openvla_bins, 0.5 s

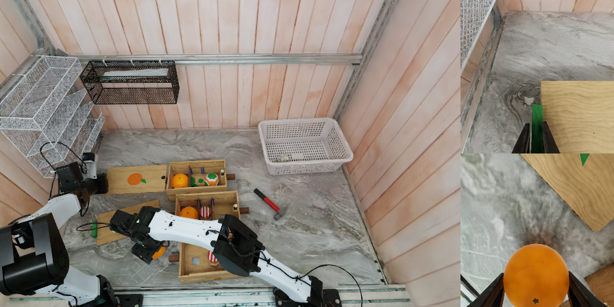R -257 315 823, -16 56 81, 49 -67 56, 64. L -488 95 929, -8 -18 98, 100 -5 7, 11. Camera 882, 0 -63 -77

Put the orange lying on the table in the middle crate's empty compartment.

141 107 99 127 131 113 158 128 128 128 128 128 128 12
